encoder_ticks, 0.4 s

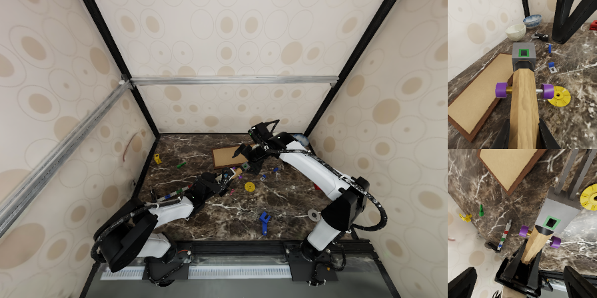R joints 34 102 99 -60 -17 73, 328 -23 223, 18 50 -85, -53 -67 -51, 92. L joints -40 84 28 33 7 18, 297 31 138, 63 -68 -37, -77 -59 -24, 28. Camera -55 64 799, 63 -1 -77, -1 -100 0
2436,3209,3175,1365,1852,2882,92,1593,2998,2369,2425,2122,2252,28

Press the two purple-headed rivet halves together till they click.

2471,3331,3324,1195,1932,3055,92,1593,2998,2369,2425,2122,2252,0
